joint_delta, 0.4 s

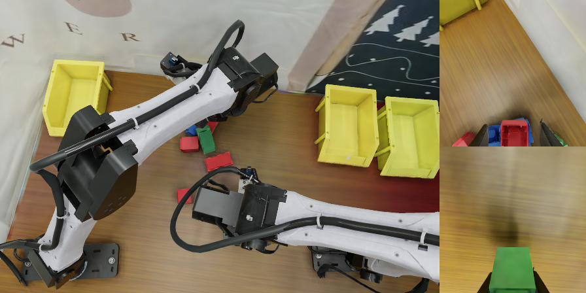R joints 73 91 55 -57 -7 74, 51 -65 53, -13 0 -99, -1 -100 0, 32. L joints -51 132 113 -80 -35 -105, 338 51 88, 37 47 -80, 79 -62 0, 45. Camera 49 -2 728, 27 -2 -96, -2 -100 1

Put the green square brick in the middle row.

R499497501499494494468 L493507497503495492501
